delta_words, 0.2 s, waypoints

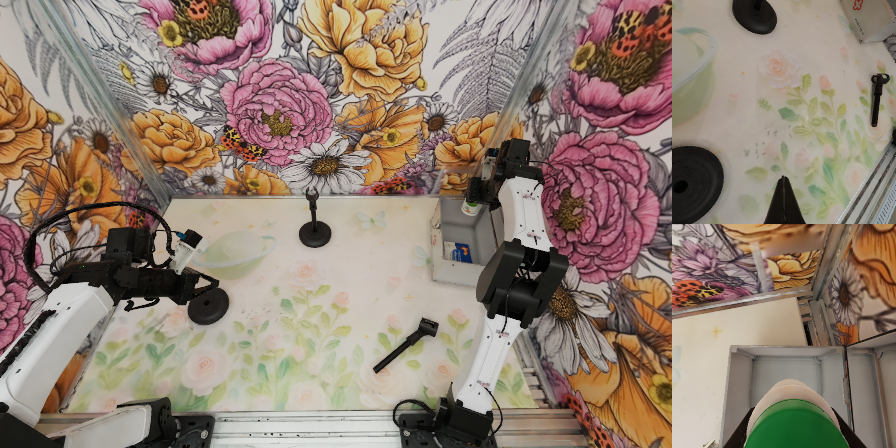R 413 589 613, 10 79 60, 98 1 -19, 50. L -285 605 335, 62 70 37, 76 -39 -52, 0. Camera 797, 0 76 65, 100 0 0

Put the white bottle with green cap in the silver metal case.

R right 4 away 18 tipaway 1 close 6 L up 1 tipaway 0
